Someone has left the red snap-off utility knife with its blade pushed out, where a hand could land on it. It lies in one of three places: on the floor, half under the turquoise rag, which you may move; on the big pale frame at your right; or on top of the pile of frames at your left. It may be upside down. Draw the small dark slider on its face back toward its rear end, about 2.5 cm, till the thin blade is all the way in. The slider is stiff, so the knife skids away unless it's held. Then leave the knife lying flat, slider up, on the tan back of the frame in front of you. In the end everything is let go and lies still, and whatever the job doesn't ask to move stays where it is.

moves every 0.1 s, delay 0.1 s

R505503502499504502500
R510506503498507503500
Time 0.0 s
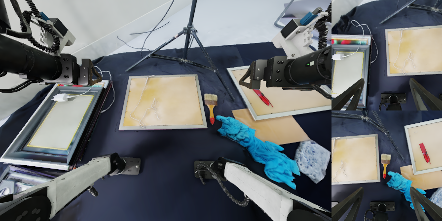C566 R572561302502589545600500494094 L434558309501588548600501497094

R520512506495514506500
R528517509494520509500
R532519511493524510495
R531517511494525511495
R530515512496526511494
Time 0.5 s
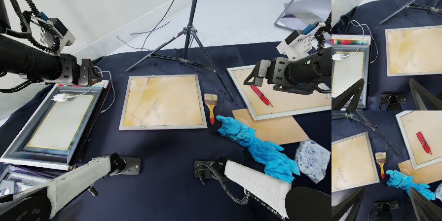C566 R581568304504593535596506474091 L434558309501588548600501497094

R531512512497526511500
R532510513498527511500
R532510514498527511500
R531512514498527511495
R530513514499527512495
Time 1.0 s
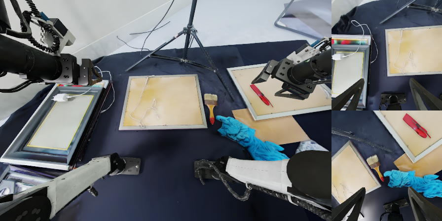C566 R595576308502597526582513444086 L434558309501588548600501497094

R530514514499527512494
R531513514499527511500
R531514514499528511495
R531515513499528511500
R531516512499529511495
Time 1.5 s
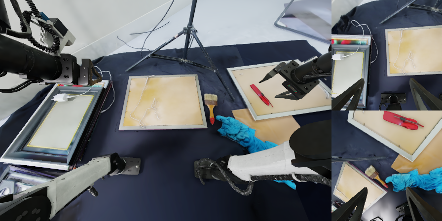C566 R608584312499598521557518420078 L434558309501588548600501497094

R531516512500529511500
R530516513500529511495
R530516512500529511500
R529517512500529511495
R528518511500529511500
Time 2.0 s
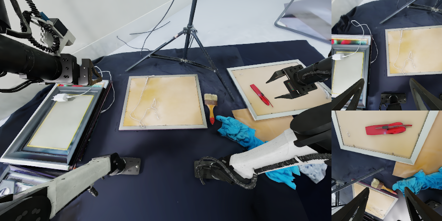C566 R621593317496598519525520405071 L434558309501588548600501497094

R527518510500530511494
R527518510500530510500
R526518509501530510500
R525518509501530511500
R524518509501531511500
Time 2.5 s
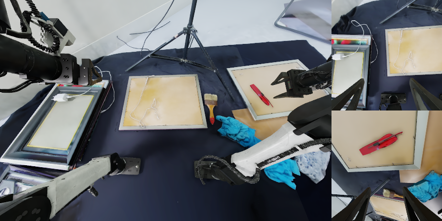C566 R632601321494598521489520403065 L434558309501588548600501497094

R523519509501531511500
R520519507500531511500
R519519506501530512500
R519518506501530512500
R517518505501531512500
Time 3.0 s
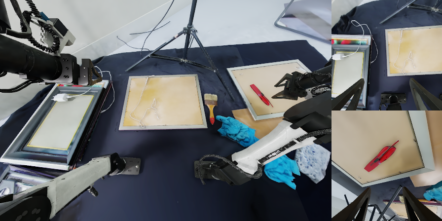C566 R642608325493597525455519413065 L434558309501588548600501497094

R515518504501531512500
R513518503500531513500
R512517504501530513500
R511517503500530513500
R503514498499523512500
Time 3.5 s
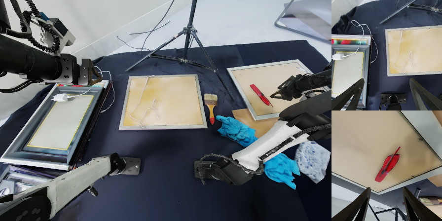C566 R650614328495595529426516435065 L434558309501588548600501497094

R502513499499522512500
R501512498500521512500
R502513499500519511500
R501514497499517511500
R500515497499516511500
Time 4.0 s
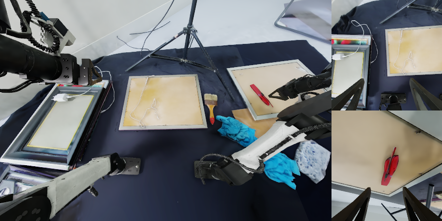C566 R652617329494595531412510454065 L434558309501588548600501497094

R500515498499515510500
R499514497499515510500
R499513497499512509500
R498513497499508508500
R497513496498505508500
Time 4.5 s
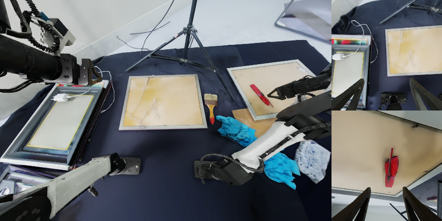C566 R653619329494594533406505468065 L434558309501588548600501497094

R497510496499504507500
R495507495499503506500
R492506492498503507500
R492505492498502506500
R495499495499501504500
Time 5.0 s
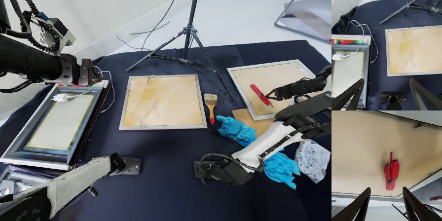C566 R654622329492594533404502471065 L434558309501588548600501497094

R495499496499500503500
R495499498
R498499500
hold
hold
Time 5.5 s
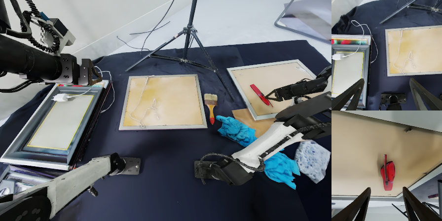C566 R653622328489594532404498471065 L434558309501588548600501497094

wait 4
R500507499
R500514497
R500517497
R506506501503499495500
R511495504506499492500
R511497504505499493500
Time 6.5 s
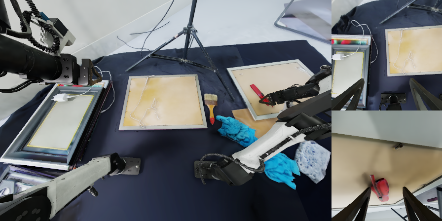C566 R649631325484595528404492472065 L434558309501588548600501497094

R510499503504499494500
R510502503503499495500
R508505502503499495500
R507507501502499496500
R507507501501499496500
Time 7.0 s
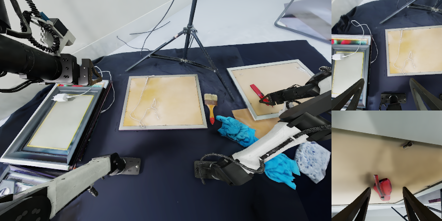C566 R650631326486594531404495472065 L434558309501588548600501497094

R506507500501499497500
R506507500
R505506499
R505506499
R505506499
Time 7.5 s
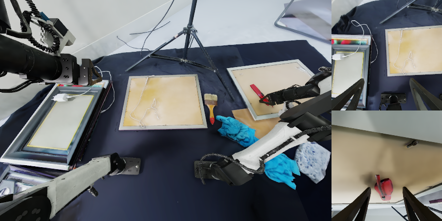C566 R651631327487594532404497472065 L434558309501588548600501497094

R504506498
R503506498
R501506498
R501505498
R500505497
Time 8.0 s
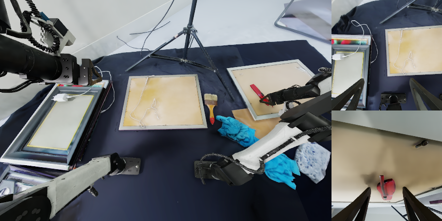C566 R652631327489594533404499471065 L434558309501588548600501497094

R500505497
R500502498
R499500499
R499499499498500500460
R499500499498500500460
R499500499498500500460
R499500499498500500466
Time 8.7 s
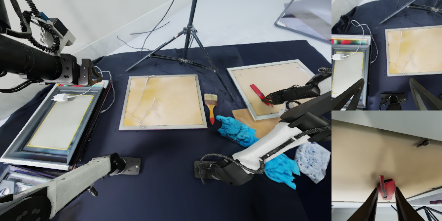C566 R652631327489594533404499471034 L434558309501588548600501497094

R499500499498500500466
R499500499498500500466
R496488497
R493477495
R486465493498497500490
R480453492499493500490
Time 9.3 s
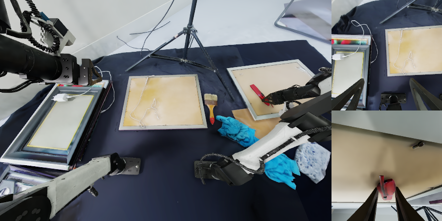C566 R651631327488594532404498471034 L434558309501588548600501497094

R479446492500491499490
R474439495503485497490
R469436497504480496490
R472446499504482496490
R466453498503480497490
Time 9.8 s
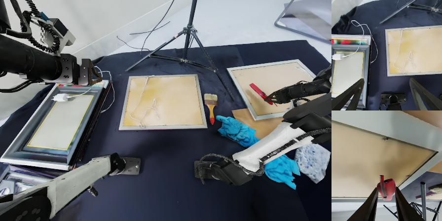C566 R644620323483595528409495459034 L434558309501588548600501497094

R461459497503478498490
R464465496503480499490
R459466495502480499490
R456468495503479499490
R457471495502481500490
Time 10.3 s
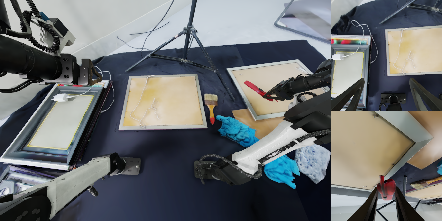C566 R633612323478595524421497439034 L434558309501588548600501497094

R454472496503480500490
R453473497503479499490
R454476496503481500490
R453477498503480500490
R452479498503480500490
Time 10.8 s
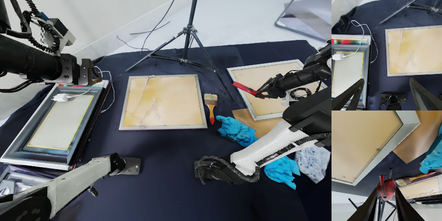C566 R616607323472595517438496422034 L434558309501588548600501497094

R451481496503481500490
R449482496503481500490 L506505500501501500494
R450482498503481500490 L512511500502503499494
R452483500504481499490 L517514500503504499500
R453486500504482499490 L524514502507505499486
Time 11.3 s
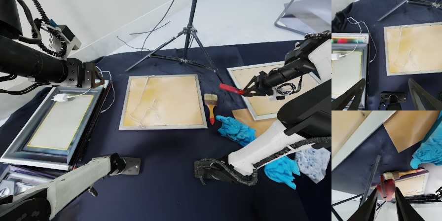C566 R598605323468594510459495409034 L436562308502589545600500495089

R453489499503482500490 L530514505510506498487
R456489501504483499490 L533518506511506498493
R468489501505487499490 L524510509510503498500
R468490501505487499490 L523510511511503497486
R466491503506486499490 L525511513512503497486
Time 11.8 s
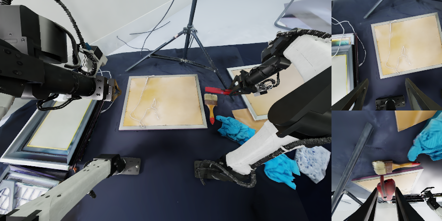C566 R581605324465594501480494402034 L448573306510588546599497483073

R461492504506484499490 L531517510512505497492
R467491504506487499490 L524509510511503498500
R467492504506487500490 L523507513512503497484
R467493504506487500490 L525509514513503497484
R463494505505485500490 L532516512513506496492
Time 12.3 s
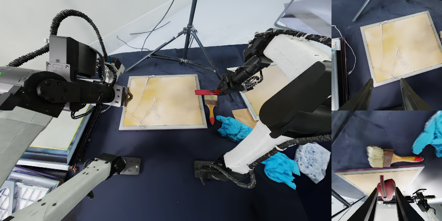C566 R568607325466594495497494400034 L458583307517585550597496475052

R469494504505487500490 L525509512512504496500
R469496505505486500490 L525506515513504496484
R470499506505486500490 L528505517514504495484
R467502507504484501490 L535512515514507495491
R472502507504487501490 L527507514512504495500
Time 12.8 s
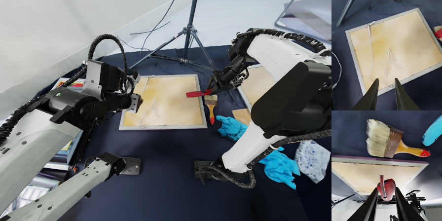C566 R556607326467594491514496401034 L470593307525582552593495464033

R472505508503487501490 L528505517513504494489
R473508511503486501490 L531506520514505494489
R470510513503484501490 L537515518513508494494
R474507512503487501490 L530511517511506495500
R475507511503486501490 L531508519512507494500
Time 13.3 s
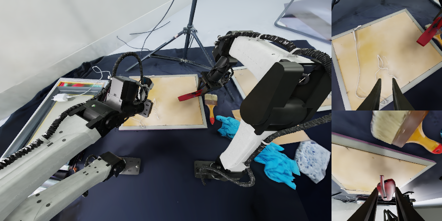C566 R544610327468594485532496405034 L481603309534577555588494453022

R477507510504486501490 L535505521514508493500
R475510511503484501490 L541512520514511492500
R479509509503487501490 L534508516512510493500
R479510509502485501490 L535504518514511493500
R480511508502484501490 L540501520516514491500
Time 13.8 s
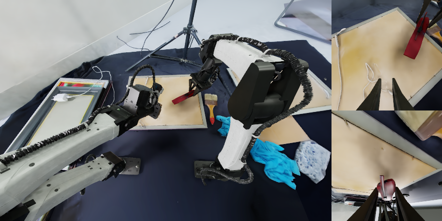C566 R535615329471594481548497412034 L490613312541572556584495446022

R481512509502483501490 L544505519516516491500
R484510504501486501490 L536503514513514492500
R486511502501490501490 L533496514513512492500
R490512502501493500490 L531490514512510492500
R490513503501494500490 L530492513511509493500
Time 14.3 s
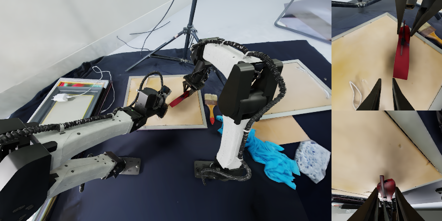C566 R531620331475594478561498421034 L500620317550566556577496436022

R486515500499495502490 L529490513510509493500
R483513498498495504490 L529485512511508493500
R481511497498495505490 L529481513511508492500
R480509496498496505490 L530478513511508491500
R478509495497496506490 L531476515512508491500
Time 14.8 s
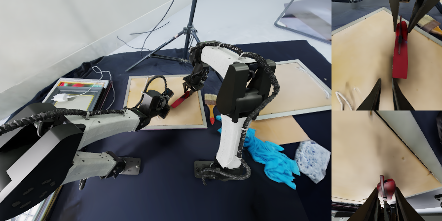C566 R532624334480596479564497423034 L502626318551566554575497433022

R477509494497497506490 L532474515512508490500
R476509492496497507490 L533472515512508490500
R476506491496498507490 L532469515512508489500
R476504490495498507490 L531467515512508489500
R476504489495498507490 L530467514512507489500
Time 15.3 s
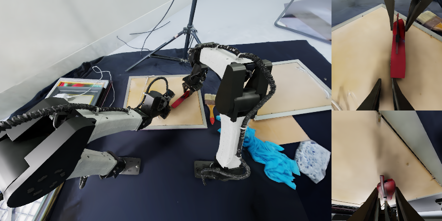C566 R532626335481596481566498425034 L503629318551567554574498432022

R476504488495498507490 L530467514512507489500
R476504488495498507490 L530467514511507489500
R476504488494498507490 L529467514511507489500
R476504487494498507490 L529467513511507489500
R476504487494498507490 L529467513511507489500
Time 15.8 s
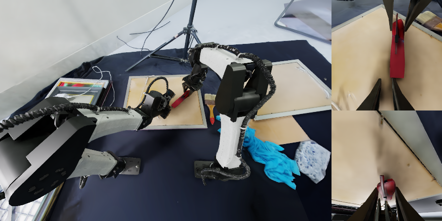C566 R532626336481597482566499425034 L504629319551567554573498432022

R477503487494498507490 L529467513511507489500
R477503486494498507490 L529467513511507489500
R477503486494499507490 L529467513511507489500
R485504491494499507490 L517474507511507489500
R493504496493499507490 L506481500511507489500
R501504501493499507490 L495488494511507489500
R501501501494499506490 L495475494509506490500
R503496500497499504490 L495463497507504494500
R505494500 L504462503506503496500
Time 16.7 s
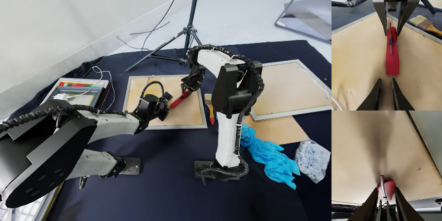C566 R530629336478595477568498426034 L502627316558560555571497429022

R505494500 L510469507505503497500
R505494501 L523484515502504499500
R505494501 L532490519501504499500
R505495501 L535493521501504499500
R503497500 L525497512501503499500
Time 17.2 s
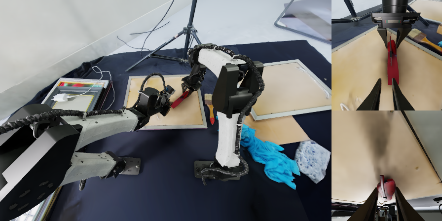C566 R531628336477594476568498426034 L507619321561556556569498428022

L520498510
L518498511
L521497513
L519496513
L515495512
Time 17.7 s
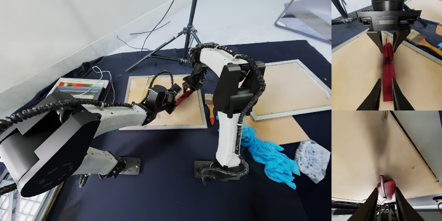C566 R532627336476594476567498426034 L514621323562557553566498425022

L514494512
L513494512
L514494512
L514495511
L511495509
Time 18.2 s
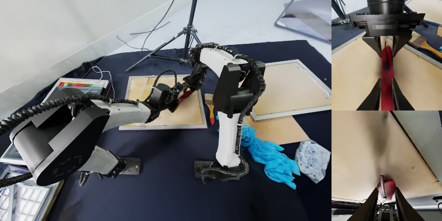C566 R532627336476594476567498426034 L518621326562557553566498425022

L509495508
L506495507
L506494507
L506494506
L506494506
L506495505
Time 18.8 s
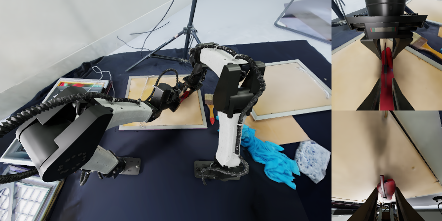C566 R532627336476594476567498426034 L519621327562557554567498425022

L504496504
L502497503
L501496502
L501497502
L501497502
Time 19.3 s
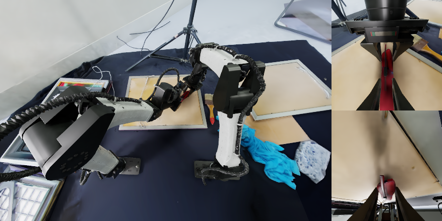C566 R532627336476594476567498426034 L520621327562556555567498426022

L501497501
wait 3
R500504501
R500507501
R500508501
R500510501
R500513500
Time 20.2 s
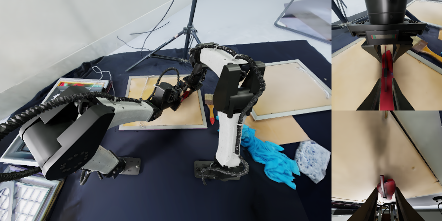C566 R532627336476594476567498426034 L520620328562555555567498426022

R500514500
R501516499
R501518498
R501518497
R500518497
